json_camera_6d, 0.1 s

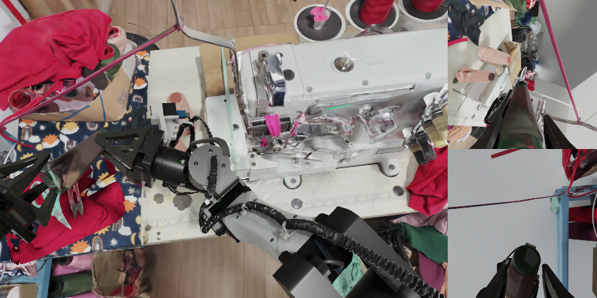R -192 -6 468, -95 -30 -6, -20 45 87, 38. L -261 31 427, 45 -65 61, -7 -71 -70, 44. Camera 649, -1 -40 -92
{"right": {"position": [-0.192, -0.006, 0.468], "rotation": [0.236, -0.841, 0.487, -0.196, 0.449, 0.872], "gripper": 0.038}, "left": {"position": [-0.261, 0.031, 0.427], "rotation": [-0.891, -0.270, 0.365, -0.071, -0.711, -0.699], "gripper": 0.044}}

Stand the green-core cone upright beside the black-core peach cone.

{"right": {"position": [-0.196, -0.006, 0.467], "rotation": [0.241, -0.840, 0.487, -0.195, 0.449, 0.872], "gripper": 0.000}, "left": {"position": [-0.258, 0.035, 0.431], "rotation": [-0.889, -0.275, 0.367, -0.063, -0.719, -0.692], "gripper": 0.000}}
